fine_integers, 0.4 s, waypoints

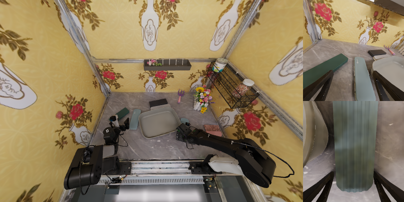R 203 -203 16, 32 -9 -94, -26 -97 1, 90. L 318 298 130, 97 -17 -15, -14 -97 20, 90. Camera -59 61 800, 65 0 -76, 0 -100 -1
20290,-20326,1643,30224,-3913,5125,8980,31841,29751,13000,22091,303,18697,8980

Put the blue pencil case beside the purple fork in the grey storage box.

20290,-20326,1643,30240,-3917,5127,3320,31842,29751,13002,22091,302,18699,8980
